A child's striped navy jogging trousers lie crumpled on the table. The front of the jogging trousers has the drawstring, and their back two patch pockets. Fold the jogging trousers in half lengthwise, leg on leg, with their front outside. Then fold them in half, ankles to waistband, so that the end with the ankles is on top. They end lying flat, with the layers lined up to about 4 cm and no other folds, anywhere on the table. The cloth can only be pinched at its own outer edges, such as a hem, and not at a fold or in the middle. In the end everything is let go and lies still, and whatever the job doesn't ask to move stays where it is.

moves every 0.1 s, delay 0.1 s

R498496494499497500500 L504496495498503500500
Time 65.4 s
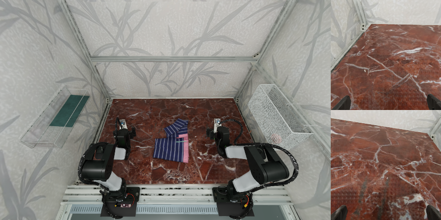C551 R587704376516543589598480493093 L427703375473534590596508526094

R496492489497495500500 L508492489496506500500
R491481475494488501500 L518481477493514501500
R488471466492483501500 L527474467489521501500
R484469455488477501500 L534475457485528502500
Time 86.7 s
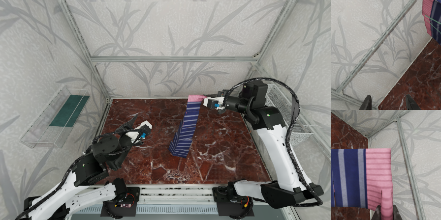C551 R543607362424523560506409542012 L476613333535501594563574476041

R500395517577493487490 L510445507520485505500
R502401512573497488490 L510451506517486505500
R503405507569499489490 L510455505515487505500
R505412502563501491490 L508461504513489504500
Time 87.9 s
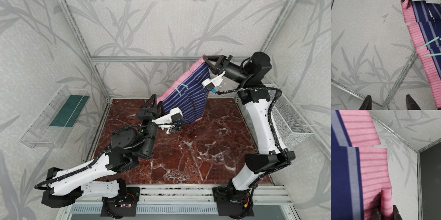C551 R540577381417483552480420443012 L494589336523478595545589510041

R509457480519504503490 L493493500500496496500
R509457480518504503490 L492495500500496496500
R509458480518504504490 L493496500500496496500
R509463482516504504490 L493497500500496496500
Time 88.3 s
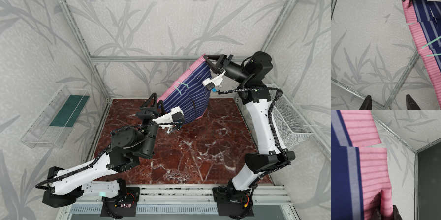C551 R540573379417480551480424438012 L493588336522477595545589511041

R508473488512504503490 L493498500499496496500
R507480490508503502490 L495499501499497497500
R505484490506503502490 L497500501
R503489492504502501490
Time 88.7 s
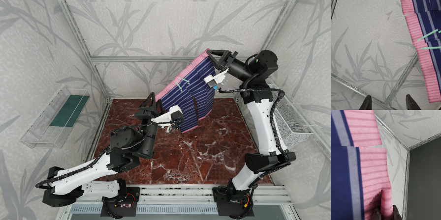C551 R542567378418474552480429432012 L492588336519477595547588512041

R501495495
hold
R498505504
R498506505
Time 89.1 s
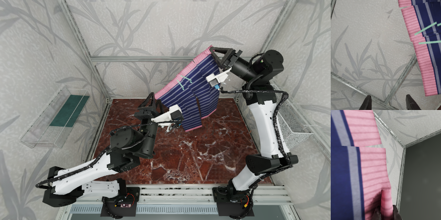C551 R543565375419471552480432430012 L492588336518477596547587512041

R498506505
R499506505
R499506505
R499506505
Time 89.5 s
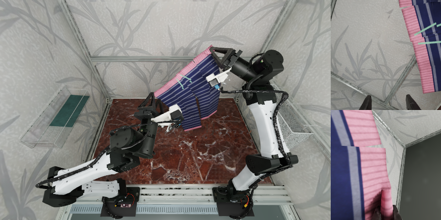C551 R543565375419471552479432430012 L492587336518477596547587512041

R499505504
R499505504
R499505504
R499504504
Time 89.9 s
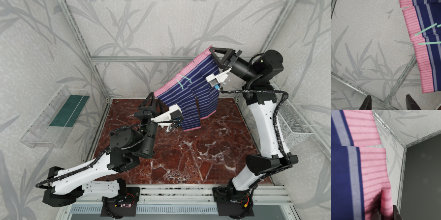C551 R543565375419472552479431430012 L492587336518477596547587512041

R499503503
R499503503
R499502502
hold
